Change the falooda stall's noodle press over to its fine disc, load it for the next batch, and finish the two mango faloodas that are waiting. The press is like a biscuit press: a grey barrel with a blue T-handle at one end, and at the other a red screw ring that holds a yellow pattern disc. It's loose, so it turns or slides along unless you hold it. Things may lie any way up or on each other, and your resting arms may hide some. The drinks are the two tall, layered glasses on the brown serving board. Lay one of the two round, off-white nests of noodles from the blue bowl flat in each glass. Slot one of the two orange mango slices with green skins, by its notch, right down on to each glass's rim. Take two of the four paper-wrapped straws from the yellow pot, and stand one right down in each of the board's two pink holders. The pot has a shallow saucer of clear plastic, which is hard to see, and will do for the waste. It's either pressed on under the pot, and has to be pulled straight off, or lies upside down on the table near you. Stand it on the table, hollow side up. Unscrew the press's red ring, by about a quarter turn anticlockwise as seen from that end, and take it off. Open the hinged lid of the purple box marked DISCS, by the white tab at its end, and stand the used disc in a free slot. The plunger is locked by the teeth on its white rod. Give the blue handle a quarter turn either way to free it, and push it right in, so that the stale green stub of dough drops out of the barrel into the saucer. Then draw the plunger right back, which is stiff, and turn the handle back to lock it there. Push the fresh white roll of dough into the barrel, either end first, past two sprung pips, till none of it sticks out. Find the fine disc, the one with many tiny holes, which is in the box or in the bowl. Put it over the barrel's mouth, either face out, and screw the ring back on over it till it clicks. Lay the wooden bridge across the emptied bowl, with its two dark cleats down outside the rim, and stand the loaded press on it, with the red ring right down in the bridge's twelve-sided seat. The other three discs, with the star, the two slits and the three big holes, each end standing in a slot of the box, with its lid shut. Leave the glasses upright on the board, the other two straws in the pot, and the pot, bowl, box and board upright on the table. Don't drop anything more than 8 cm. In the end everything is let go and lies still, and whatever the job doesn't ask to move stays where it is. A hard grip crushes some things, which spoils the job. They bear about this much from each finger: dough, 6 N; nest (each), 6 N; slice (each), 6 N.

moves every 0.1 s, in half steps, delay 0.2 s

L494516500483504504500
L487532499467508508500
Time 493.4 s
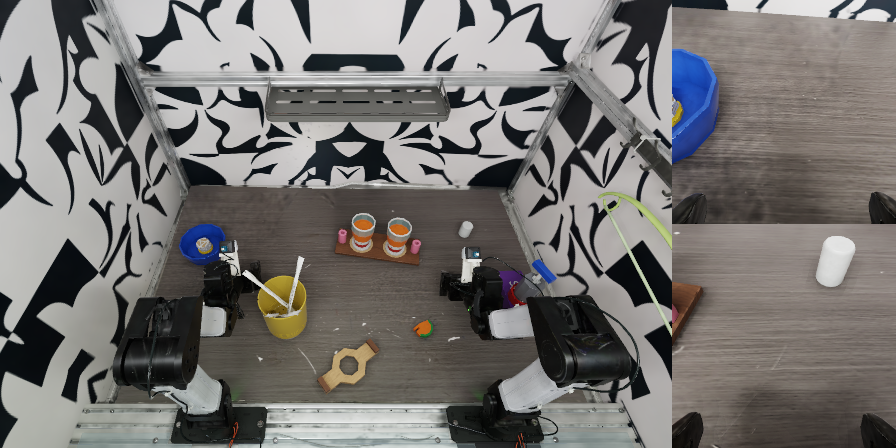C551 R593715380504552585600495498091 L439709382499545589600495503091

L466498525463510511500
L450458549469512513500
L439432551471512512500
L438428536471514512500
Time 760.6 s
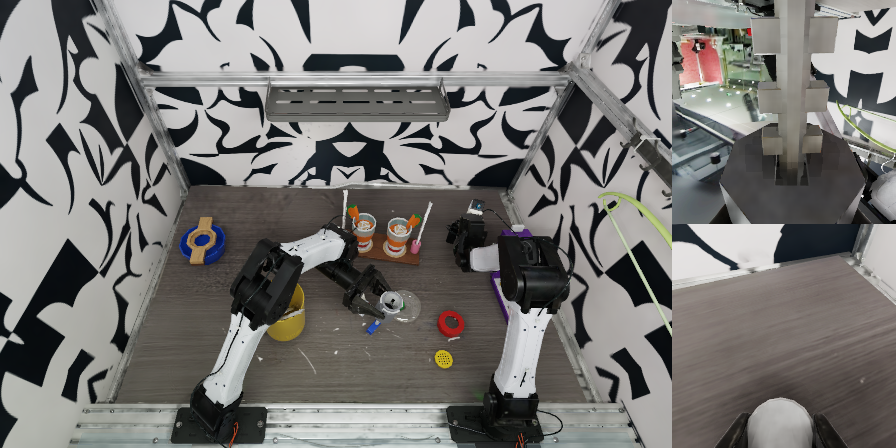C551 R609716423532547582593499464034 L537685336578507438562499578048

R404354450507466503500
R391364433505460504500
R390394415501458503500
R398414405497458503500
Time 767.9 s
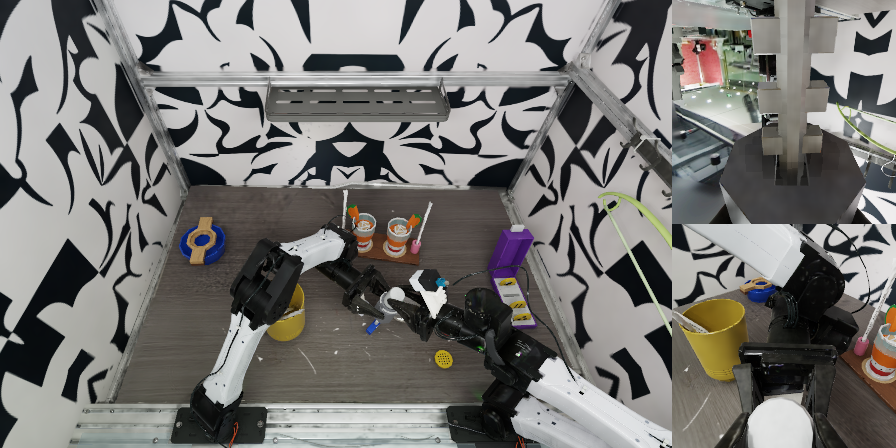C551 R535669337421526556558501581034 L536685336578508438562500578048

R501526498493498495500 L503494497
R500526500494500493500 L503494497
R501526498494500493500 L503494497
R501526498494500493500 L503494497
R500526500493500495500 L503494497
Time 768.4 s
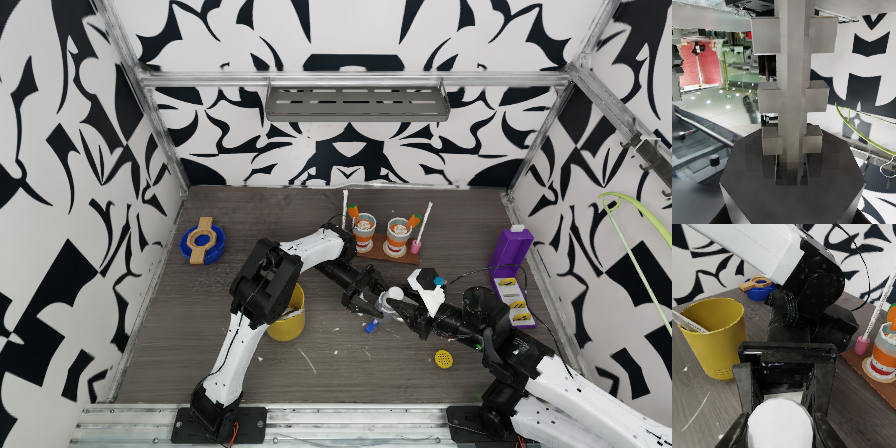C551 R535669337422526556559501581034 L536685337578508438562500578048

R501526498493500495500 L501494496
R501524498493500495500 L501494496
R501522498493500495500 L501492496
R501522498493500495500 L501492496
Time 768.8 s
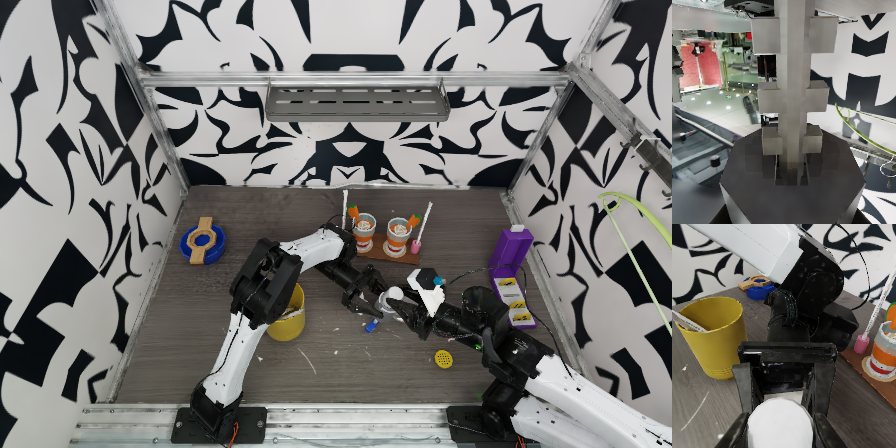C551 R535669338422527556559501581034 L536686337578508438562499578048

R503526497493500495500 L501492496
R504528495492500493500 L501492496
R504530495492500493500 L501492496
R505532493490498492500 L501492496
R505532493490500492500 L501492496
R506532491490500492500 L501492498
R506532491490498492500 L503492499
R507532492490500492500 L503492499
R506532491490500492500 L502494501
R505532493490500492500 L502494501
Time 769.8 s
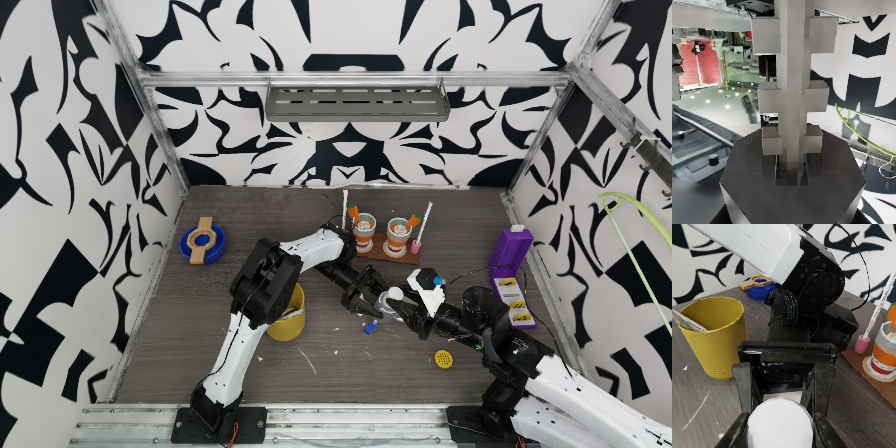C551 R535669337422527556558502581034 L536686337578508438562501578048

R505532493490500492500 L502494501
R506532496490500492500 L503494503
R505532493490500492500 L503494503
R505532493490500492500 L503494503
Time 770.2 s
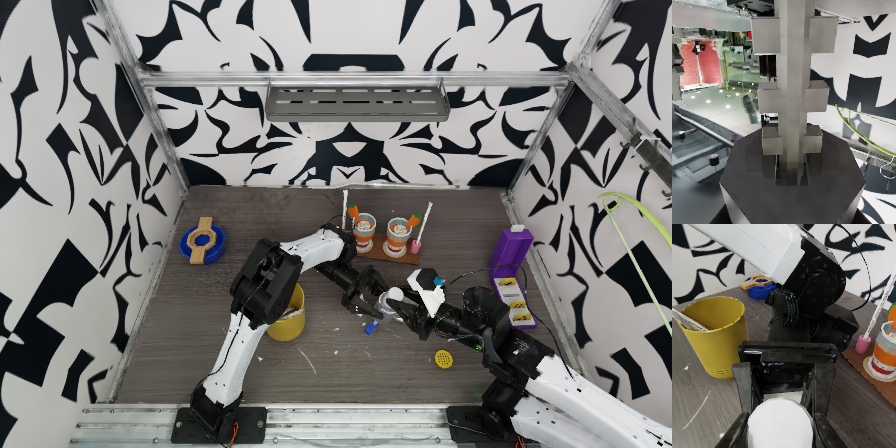C551 R535669337421527556558502581034 L536686336578508438562500578048

R505532493490500492500 L503494503
R506532496490500492500 L501494503
R507528494492500493500 L501494503
R506524491494500493500 L503494503
R506520490495500496500 L503494503
R507518492495500496500 L502494505
R509516493 L500498504
R507512492497500497500 L500498506
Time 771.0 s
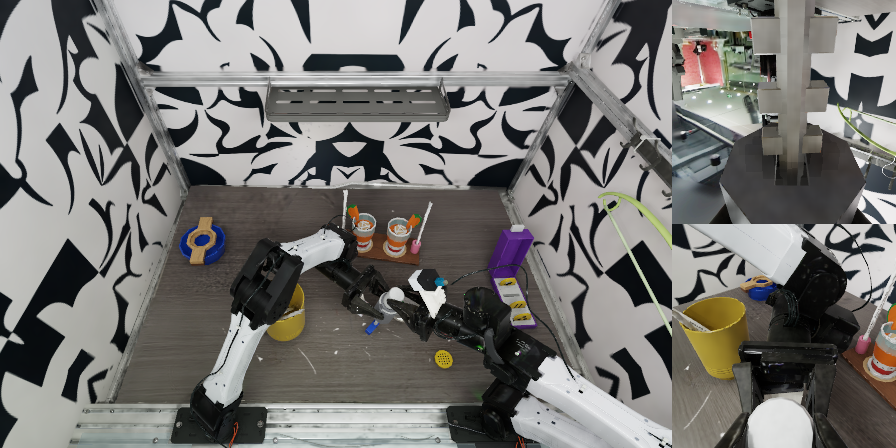C551 R535669337421526556558502581034 L536685336578508438563500578048

R505512493 L500498506
R504512495 L499498508
R501506496 L496498509
R501504496 L496498509
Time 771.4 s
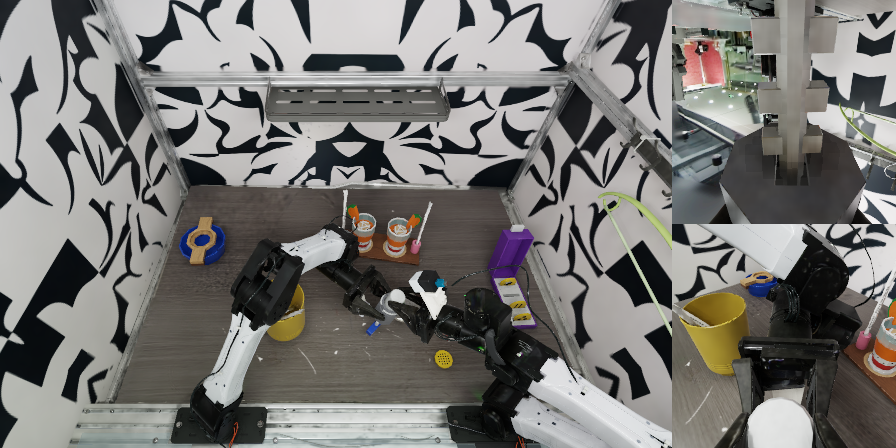C551 R536670336422528555558502581034 L537685335577508437563500577048

R501504496 L498498506
R503504497 L498498506
R503506497 L498498506
R501508498 L500498506
R501510498 L500498506
R501508498 L498498506
R503508499 L499498504
R501508498 L499498504
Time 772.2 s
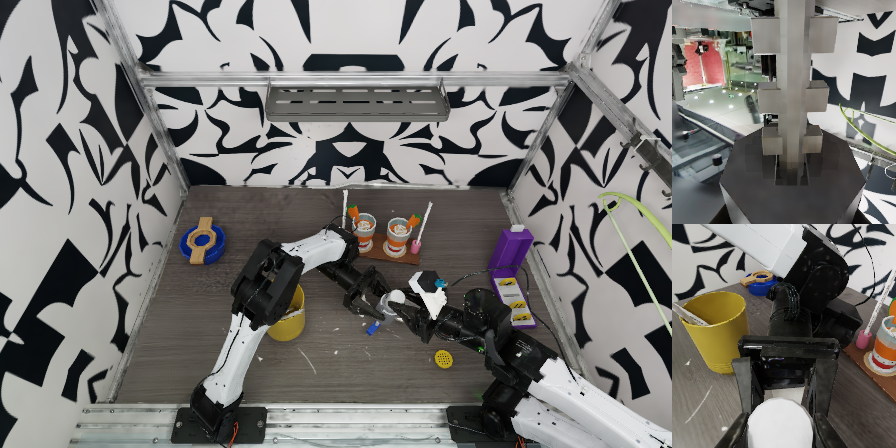C551 R536670336422528555558502581034 L537685335577508437563499577048

R501506498 L499498504
R501506498 L499498504
R503506499 L499498504
R499508502 L499498504
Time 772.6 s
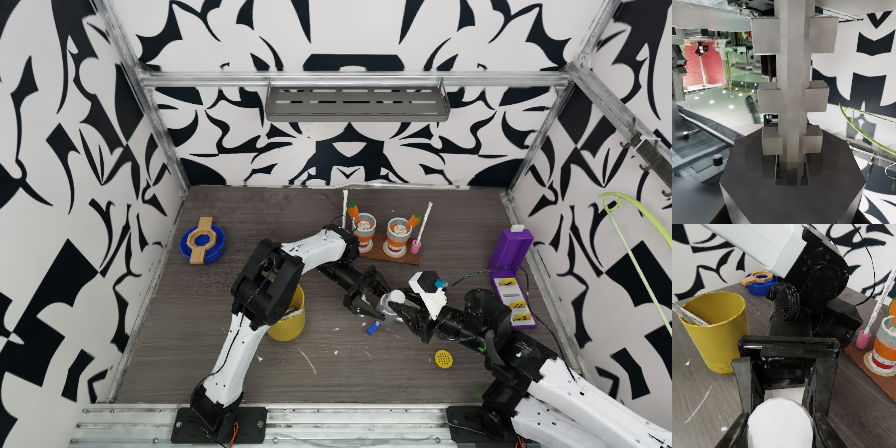C551 R536670336422528556558502581034 L537685335577508437563499577048

R497508503 L499496504
R496510505 L499496504
R496508505 L499496504
R495510507496500499500 L499496502
R493514506
R496512505 L502496501
R497506503 L503496499
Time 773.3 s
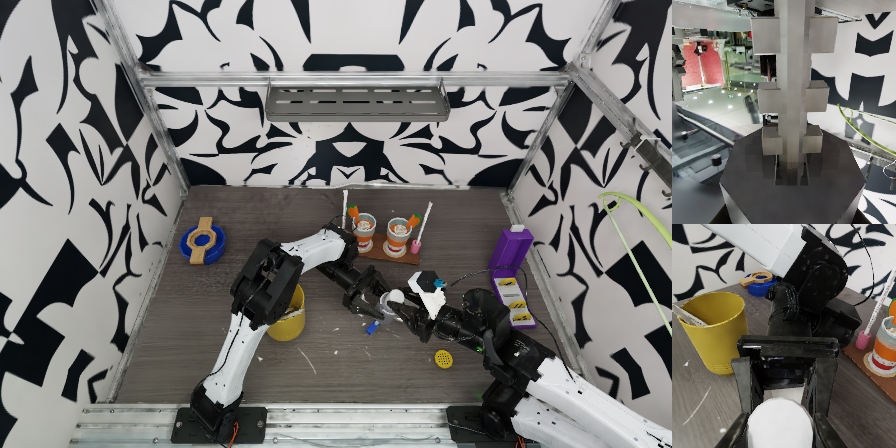C551 R535671337422528556558502581034 L536685336578508437563499578048

L503496499
L503494499
L503494499
L503496499
L503496499
L503494499
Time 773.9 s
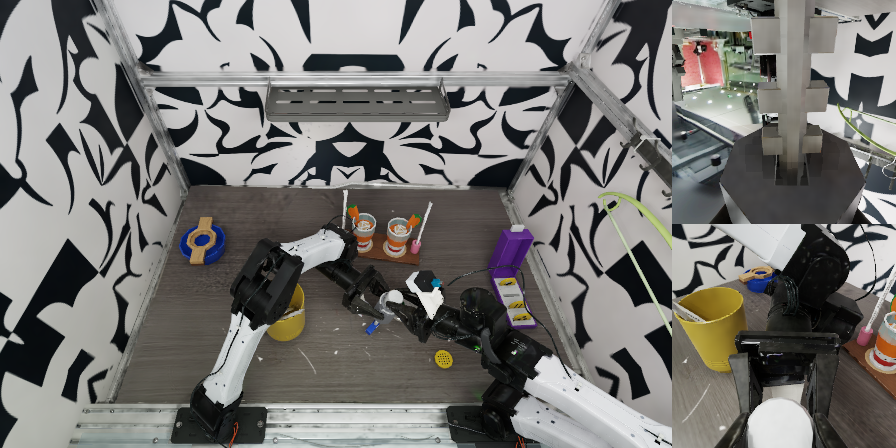C551 R535672337422530555558502581034 L536685336578508438563500578048

L503496499
R498496499 L503496499
R498496499 L503496499
R498496499 L503496499
R500496500 L503496499
R500496500 L503496499
L503496499
L503496499
R500498500500500500512 L503496499
R498498499500500500512 L502496501
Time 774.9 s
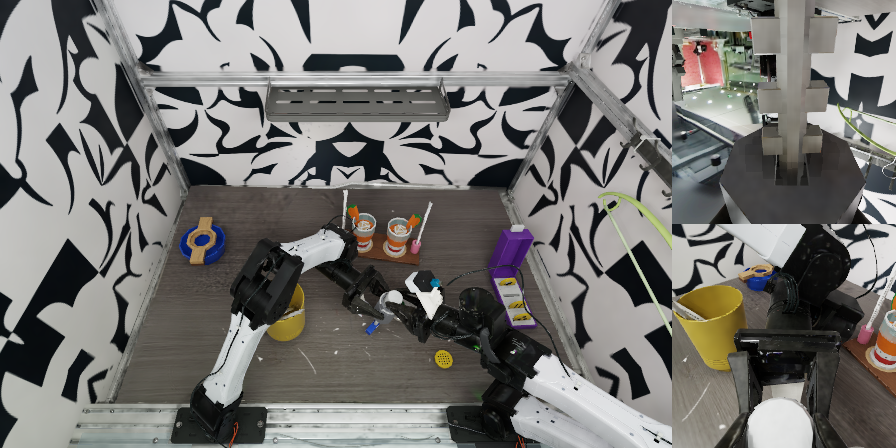C551 R535673337422530555558502581034 L536685336578508438563500578048

R497494501502500501507 L502496501
R497486503
R499486504
R499486504
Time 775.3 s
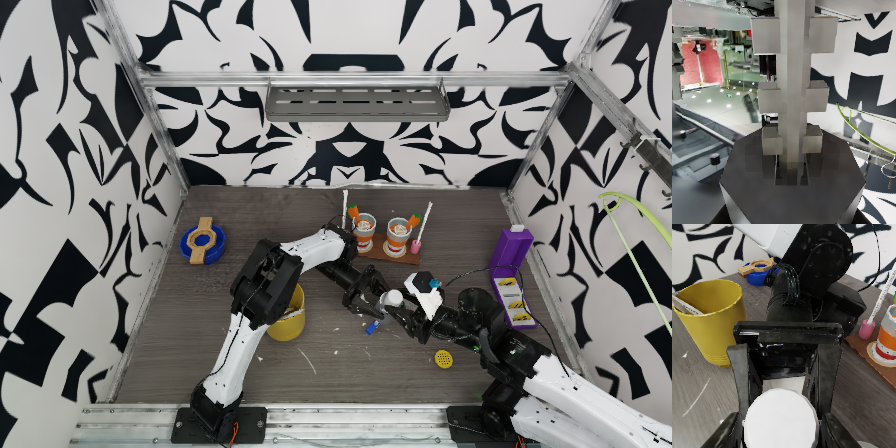C551 R535674337423532555558503581045 L536685336578508438562500578048

R502496501500500500500
R503508497497500497500
R509492493495500496500
R515478489496500494500
R522464487494500493500
R527448487497502492500
R520456487494500487500
R512476486489498480500
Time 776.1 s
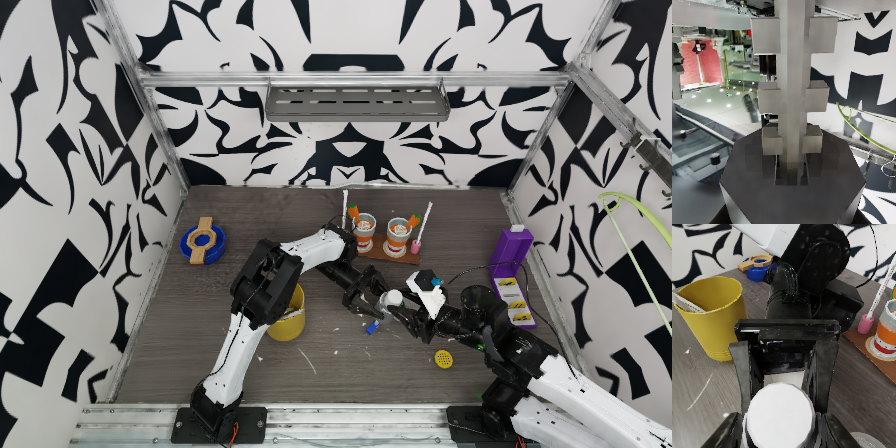C551 R537671336424535554559504581045 L536685336578508438562500578048

R509498489483498472500
R508508490480498468500
R507512492479500466493
R508510490479500466492
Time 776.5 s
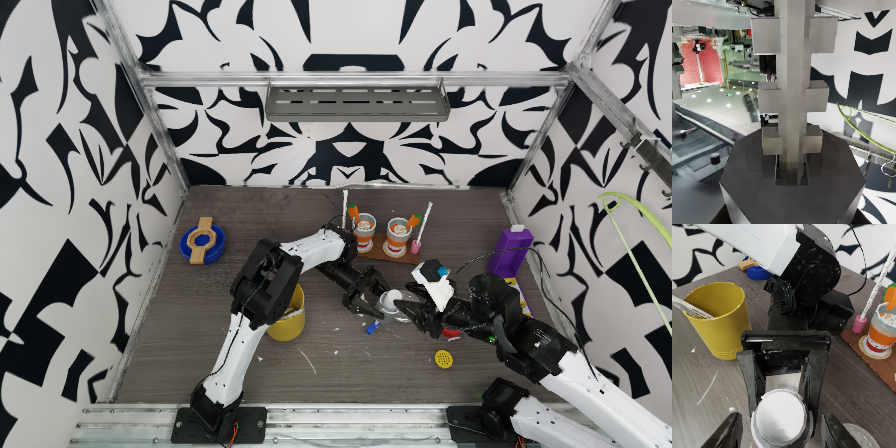C551 R539665335426542553559504580045 L536685336578508438562500578048

R508506490481500467481
R510504491481500467485
R509500493485498468479
R507496494486498471486
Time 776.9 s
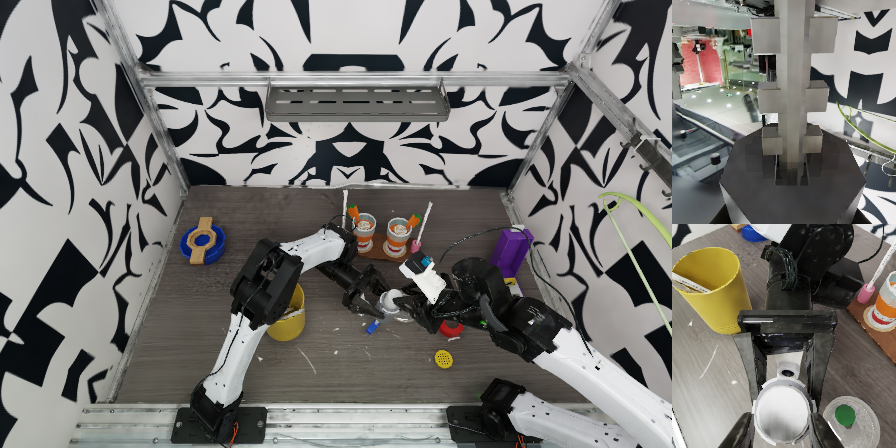C551 R538666335434560546560505580028 L536685336578507438562499578048

R504496495490498477489
R501494496494498483500
R504496495498498488500
R506494496499498491500
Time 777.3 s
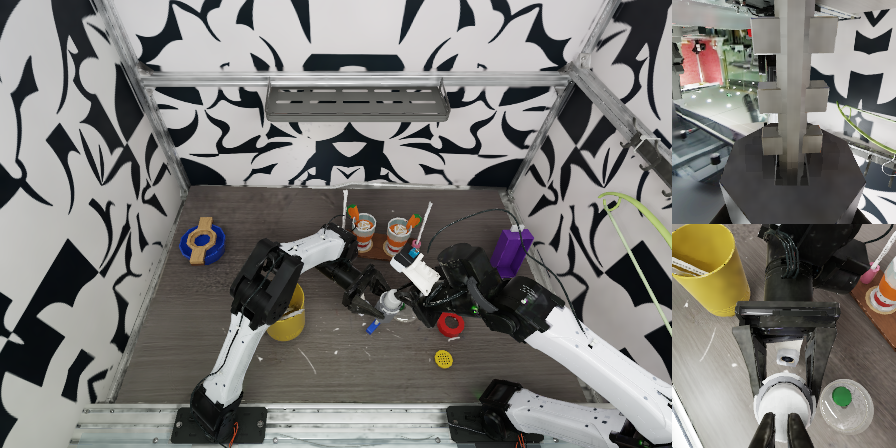C551 R537665335442570541560504580006 L536685336578507438562499578048

R506494496502498494500
R503492497
R503492499
R503492499
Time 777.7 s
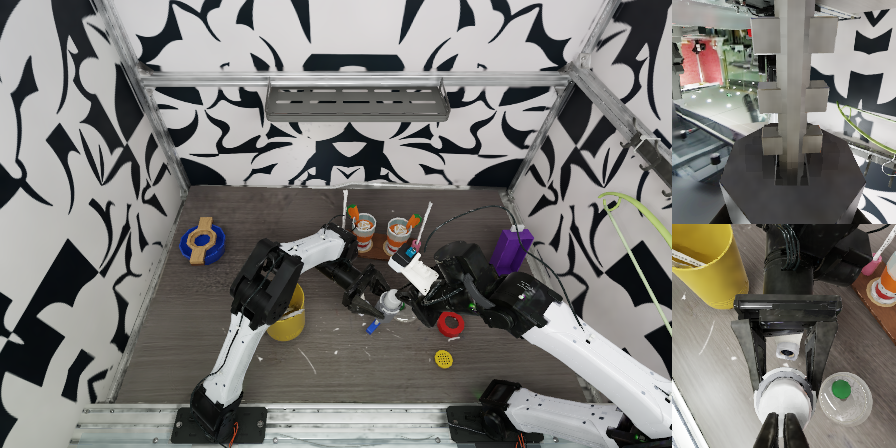C551 R537666335444573540560503580004 L536685336578507438562499578048

R501492498
R501494498
hold
hold
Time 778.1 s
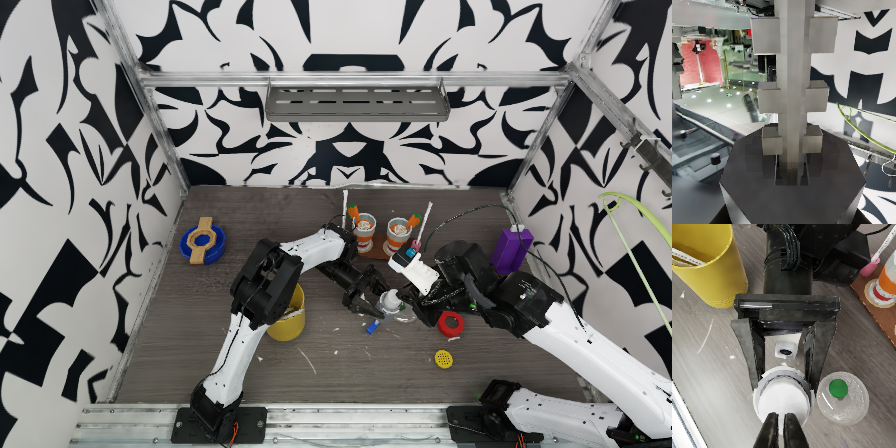C551 R538665335444573540560502580004 L536685336578507438562499578048

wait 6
R499504502498500499500
R497510501494500498500
R497512501495500496500
R497518503493500495500
R497524503491500494500
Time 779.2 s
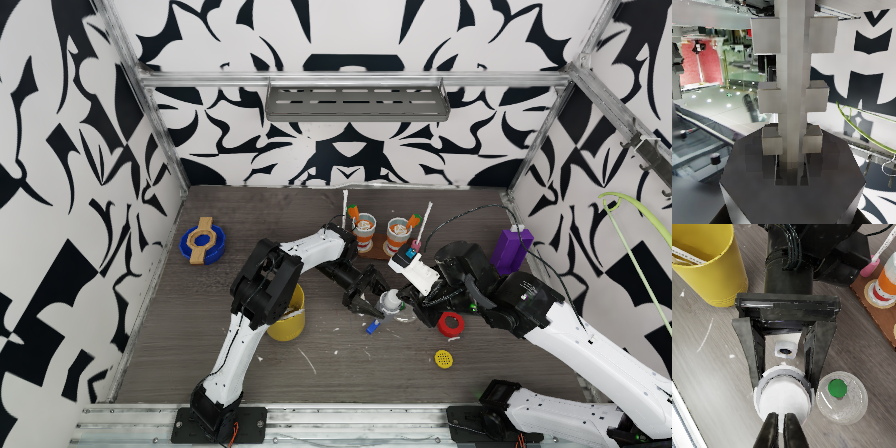C551 R538665335445573540559501580004 L536685336578507438562499578048

R497524503491500494500
R497526503490500494500
R497526503490500492500
R497524501492500493500
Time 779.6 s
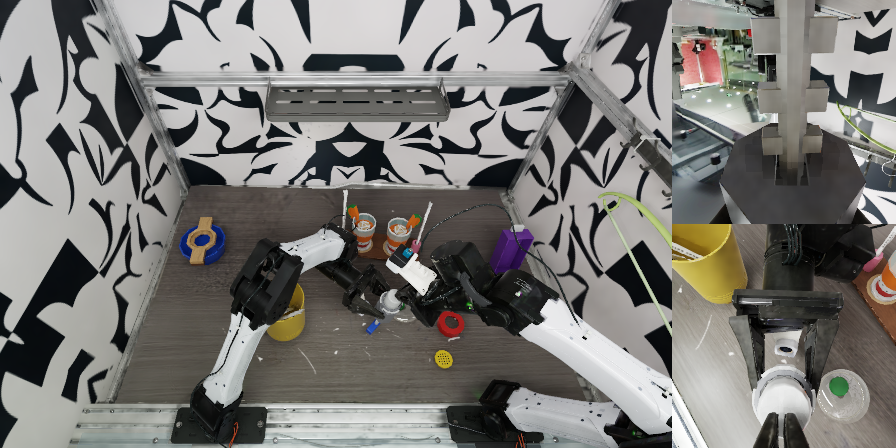C551 R537667335446575538559501580004 L536685336578507438562499578048

R497524501491500494500
R499524502491500494500
R497524501491500494500
R497528501490500492500
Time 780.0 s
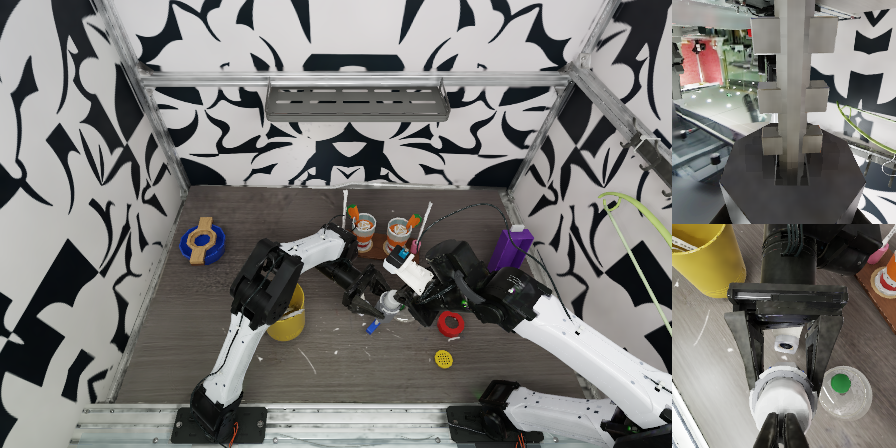C551 R537669336448577537560502580004 L536685336578507438562499578048

R498530499490498492500
R500528500490500492500
R500528500490500492500
R500528500490500492500
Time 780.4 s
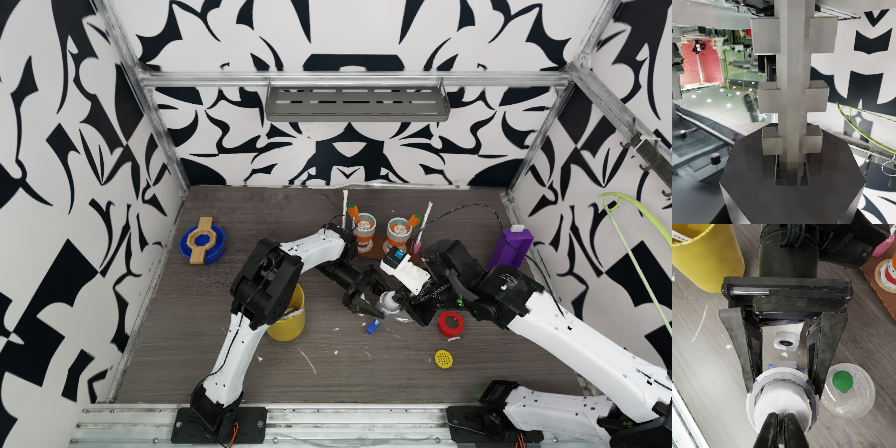C551 R537671336450579535560502580004 L536685336578507438562499578048

R500526500490500494500
R500528500490500494500
R498528499490500494500
R499526497490498494500
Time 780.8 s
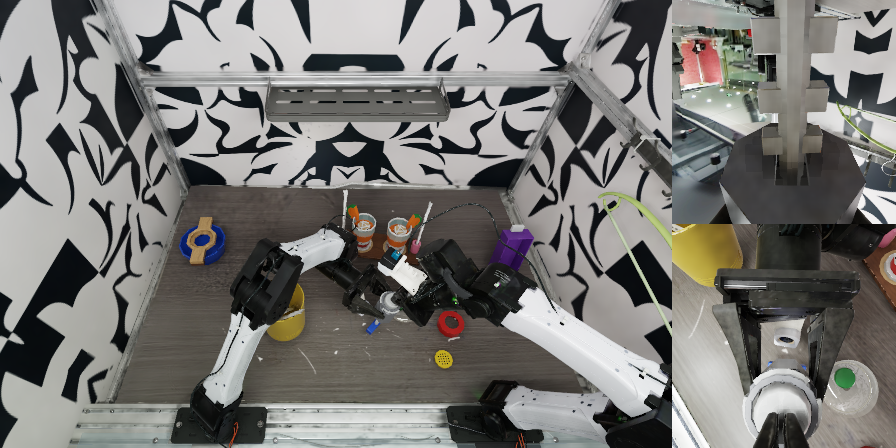C551 R536673336452581533560503580004 L536685336578507438562499578048

R499522497491498494500
R500518496493498495500
R500514496493498497500
R500514496494500498500
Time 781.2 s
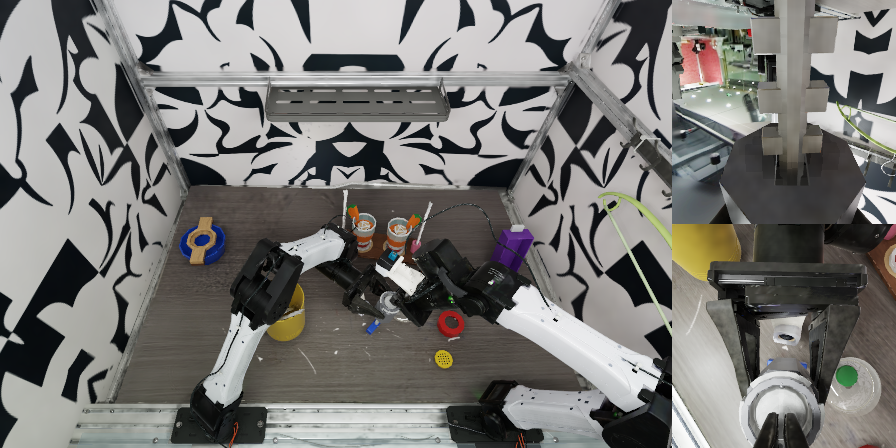C551 R536675336453583531560503580004 L536685336578507438562500578048

R501512498494500498500
R500510496
R499508497
R499506497
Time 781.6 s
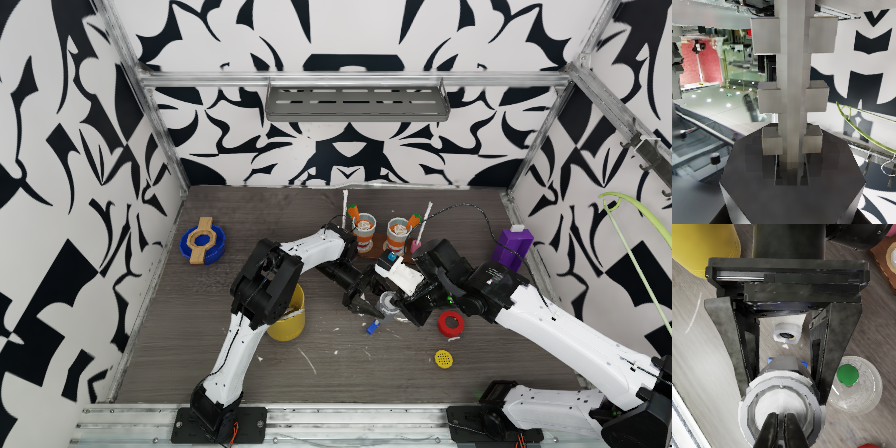C551 R536676336454583530559504580004 L536685336578507438562500578048

R499504497
R501504498
R501504498
R501504498
R501504498
R501504498
R501504498
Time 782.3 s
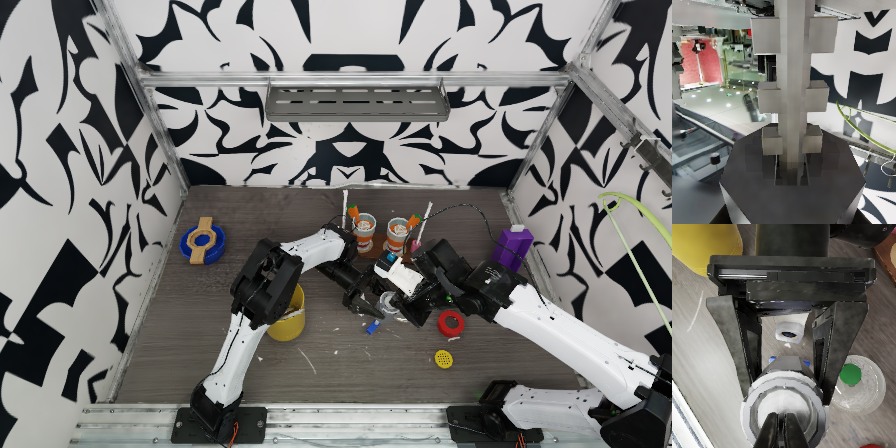C551 R536676336454584529559505581004 L536685336578507438562500578048

R501504498
R503504499
R503504499
R503504499
R501504498
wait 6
R511496494495500496500
R520488487492500493500
R525468482492500493500
R526446483494502493500
R558462459493506491500
R586488437494510489500
R608530429488516482505
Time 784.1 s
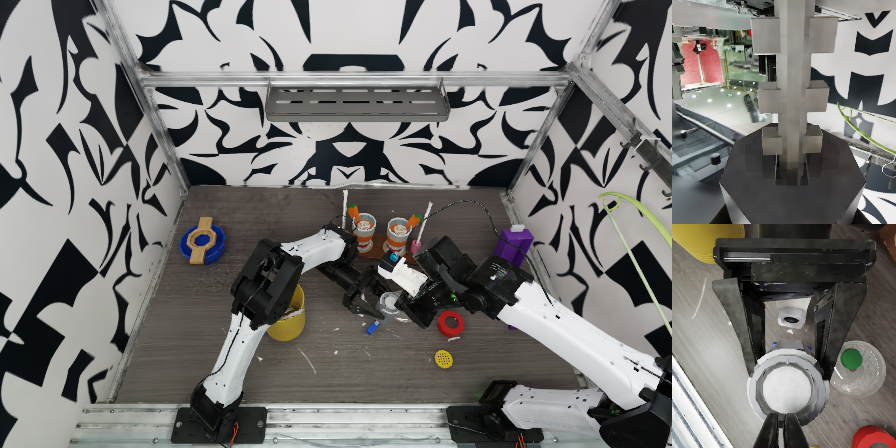C551 R539674333457587525559506580004 L536685336578508438563500578048

R616558432485522479505
R610590452478528469526
R604608462472532463524
R595610467472534463536
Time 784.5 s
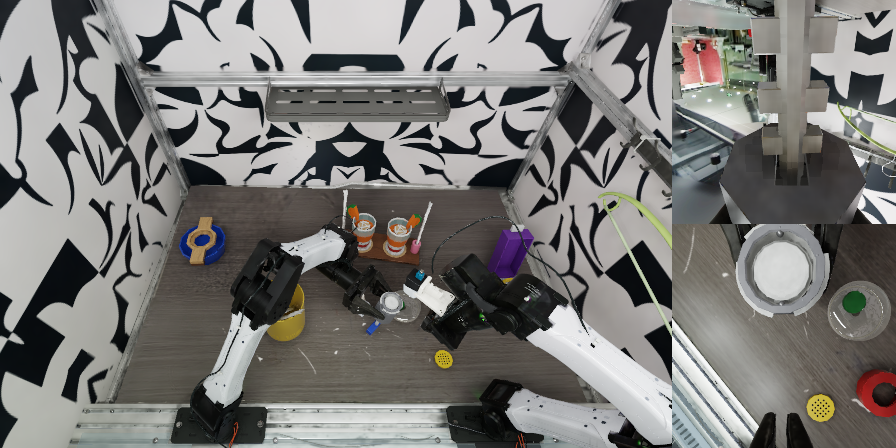C551 R554679322466592521565507576013 L536685336578507438563500578048

R590604469475534466524
R570586487482530471513
R549572507488526476500
R518546535496518483500
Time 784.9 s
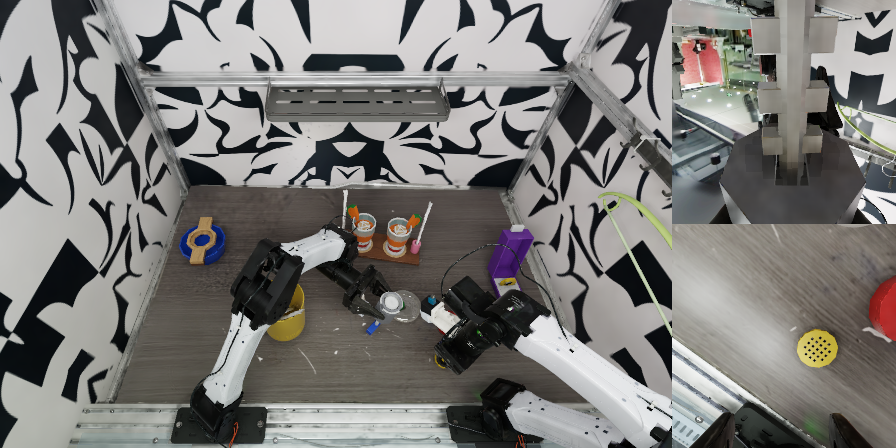C551 R569700315488599505578506562054 L536685336578507438563500578048

R495530556502514490500
R487514559506508496500
R486504555508506497500
R491492544511504500500
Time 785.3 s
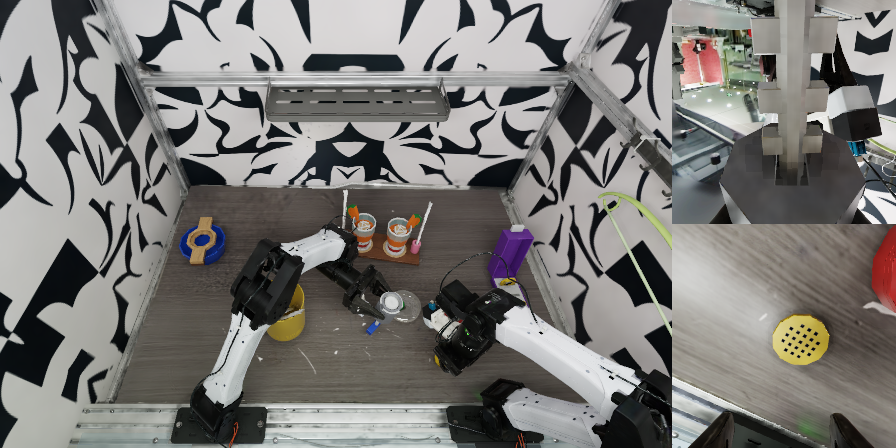C551 R573710316499600496584504554055 L536685336578507438563500578048

R492486536513502501500
R495482528513502501500
R497482525511502500500
R497482525511502500500
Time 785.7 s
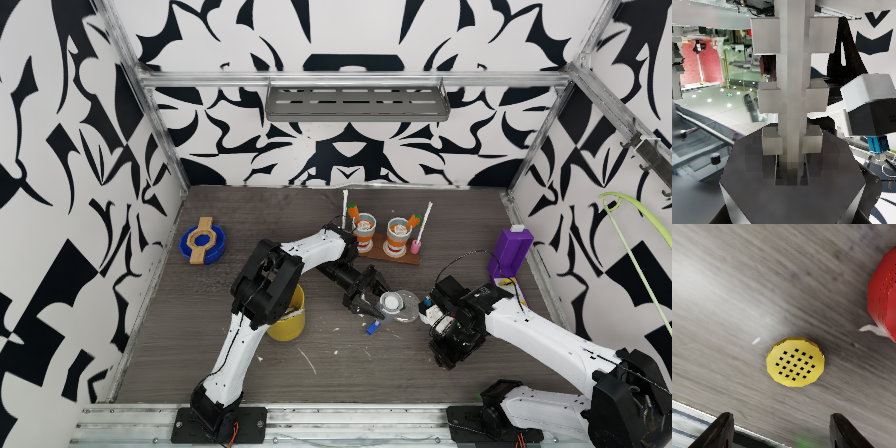C551 R572712319499600495585503553055 L536685336578507438563500578048

R497482525511502500500
R499486519508502501500
R500492511
R502496505
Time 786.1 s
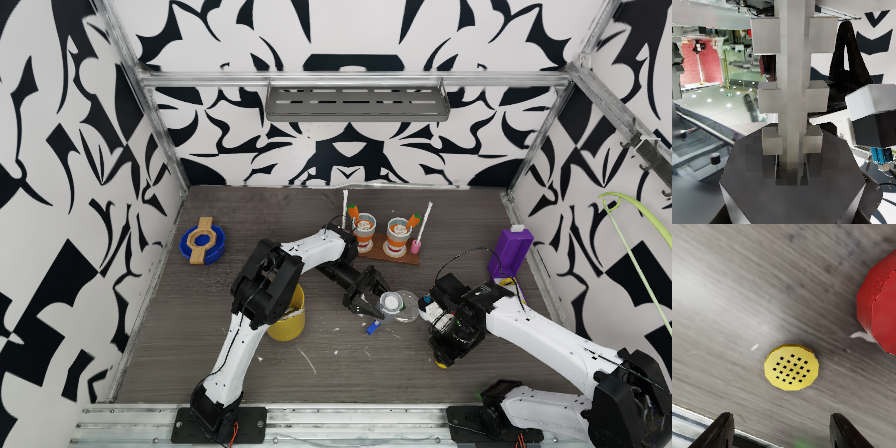C551 R571711321499600498585502553055 L536685336578507438562500578048

R501496503
R499498502
hold
hold
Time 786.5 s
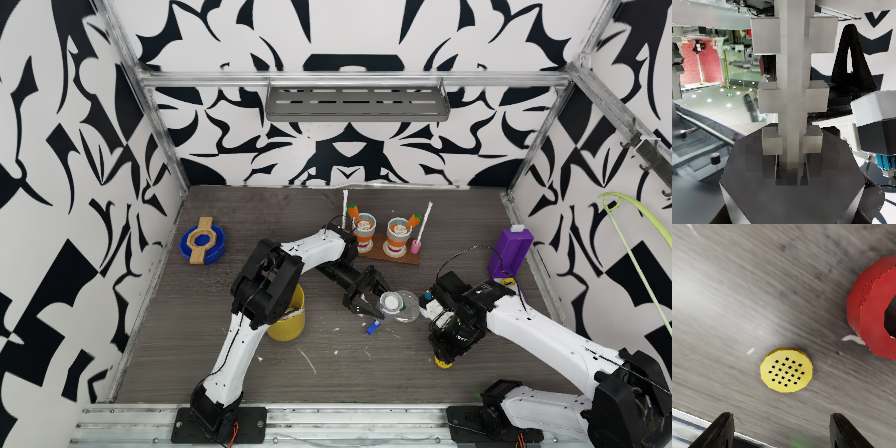C551 R571710322499600500585501552055 L536685336578507438562500578048

hold
R500520506504500501500
R500542511507500503500
R502558505504500501500
R506564496
R505554493496498499500
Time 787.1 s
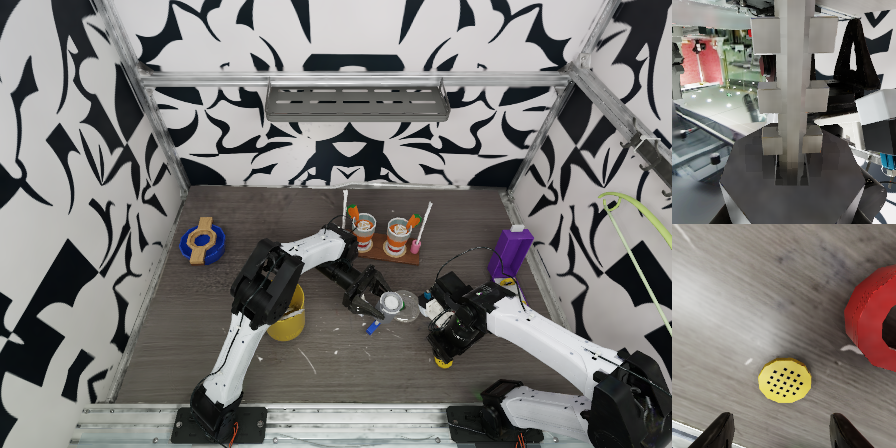C551 R571712323498600502586501552055 L536685336578507438562500578048

R508550490494498498500
R506534490494498498500
R506524491
R504516491
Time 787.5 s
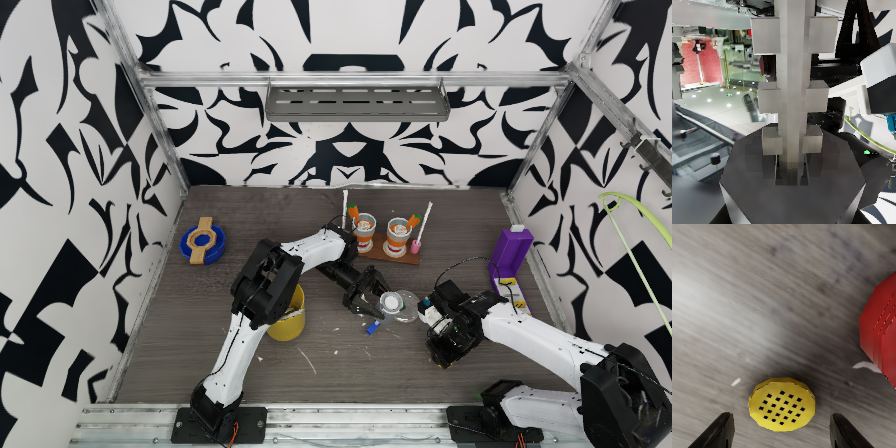C551 R572719323498600502586501551055 L536685336578507438562500578048

R504516489494496498500
R505516487494496498500
R506516485493498497500
R505512487494498498500
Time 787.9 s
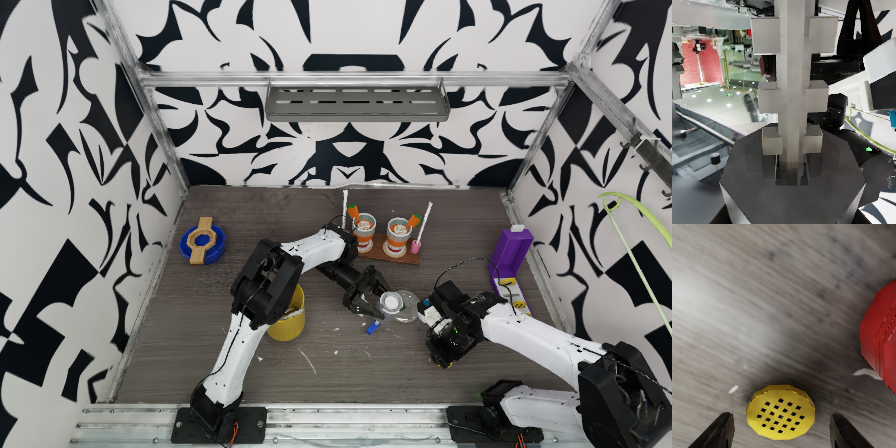C551 R572720323498600502586501551055 L536685336578507438562500578048

R503506493
R501502496
hold
hold
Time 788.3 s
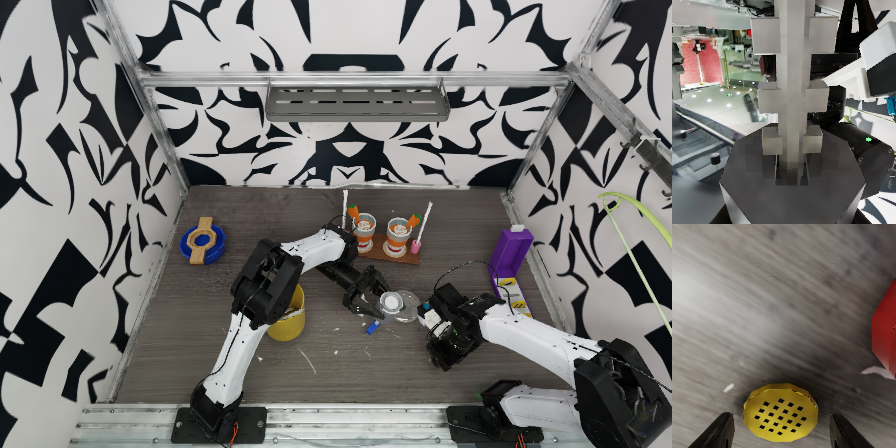C551 R573722322499600500585501552055 L536685336578507438562500578048

hold
R500502500
R500504500
R500504500498500499500
R499504502
R497504501
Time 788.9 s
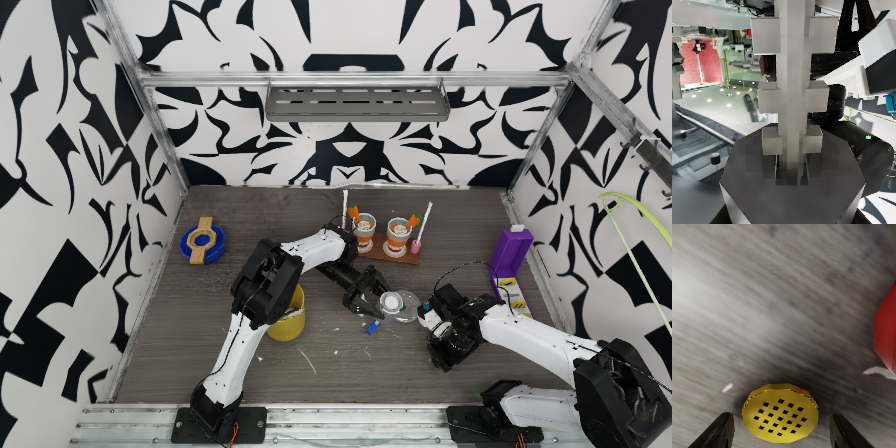C551 R573722322499600500585501552055 L536685336578507438562500578048

R497504501498500499500
R497504501
R497504501
R497504501498500499500
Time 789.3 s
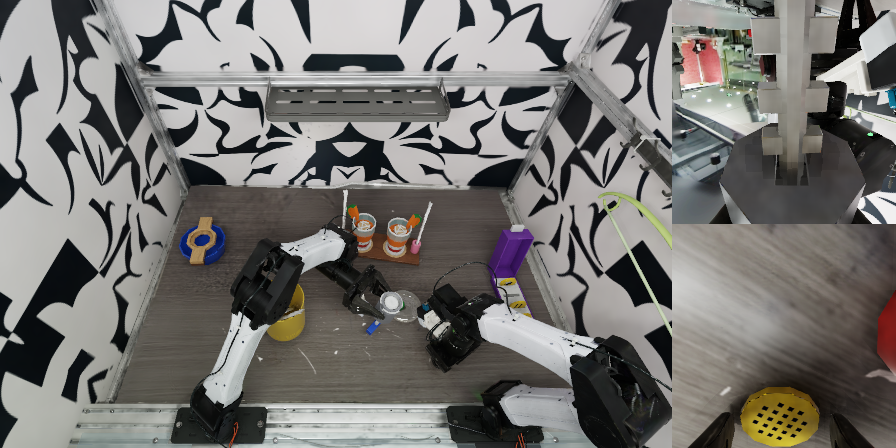C551 R573723322500600499585501552055 L536685336578507438562500578048

R497504501
R498506499496500499500
R497504501
R500500500500500500500
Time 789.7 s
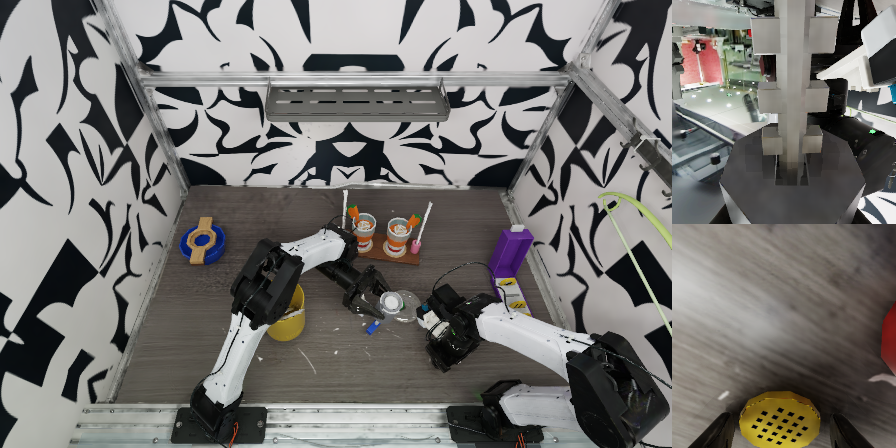C551 R573723322500600498585501552055 L536685336578507438562500578048

hold
R500498500
R500496500
hold
R500496500500500500483
R500496500500500500483
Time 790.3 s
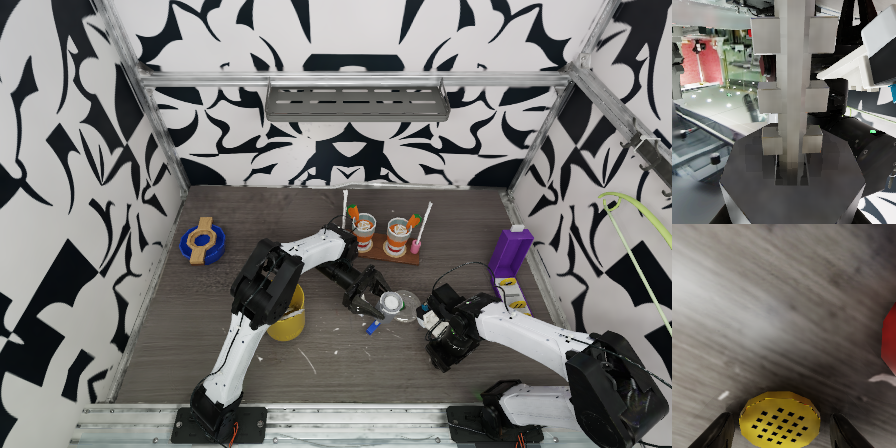C551 R573723322500600498585501552055 L536685336578507438562500578048

R498496499500500500490
hold
hold
hold
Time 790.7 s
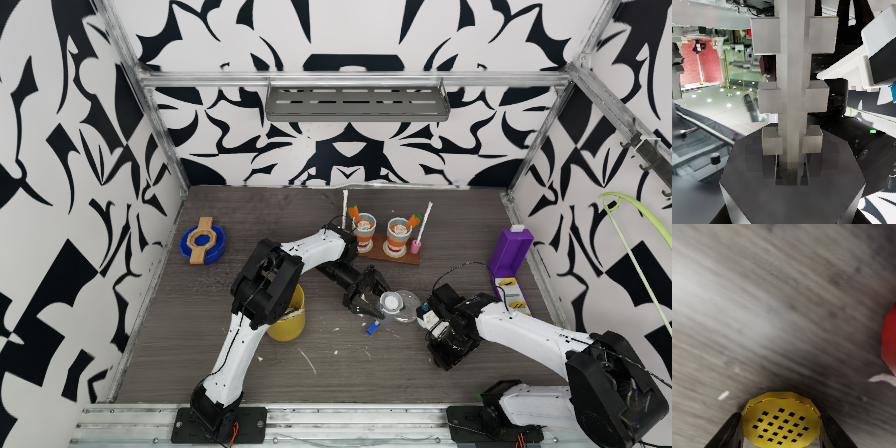C551 R573723322500600498585501552042 L536685336578507438562500578048

R500496500500500500506
hold
hold
hold
R497498503
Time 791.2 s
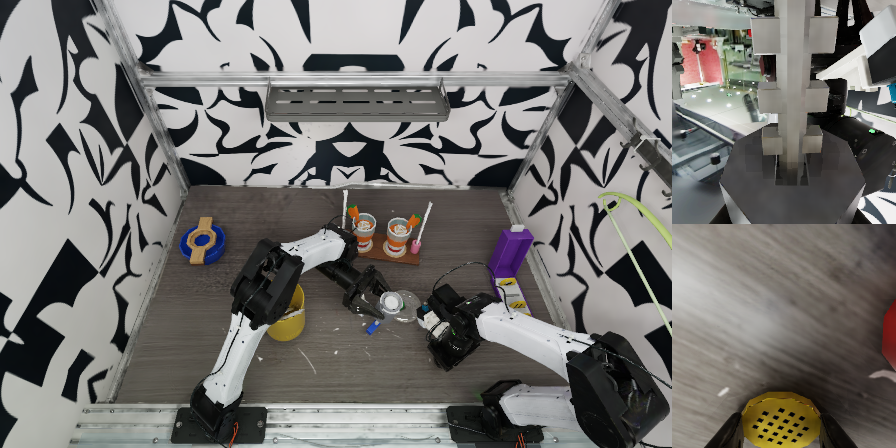C551 R573723321501600497585501552042 L536685336578507438562500578048

R497498503
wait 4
R508490486494500498500
R516480472488500493500
R516452470486500492500
